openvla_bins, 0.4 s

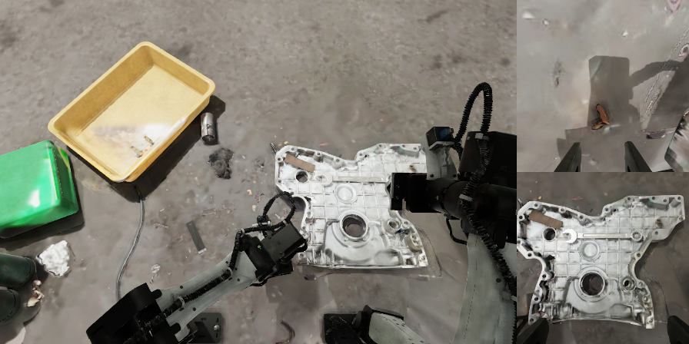R 306 31 614, -2 -8 100, 100 1 2, 94. L 48 242 811, 24 34 91, 95 -26 -16, 35. Camera 885, 0 -38 -92

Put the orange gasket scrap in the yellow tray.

128 128 128 128 128 128 255 131 132 138 124 119 132 94
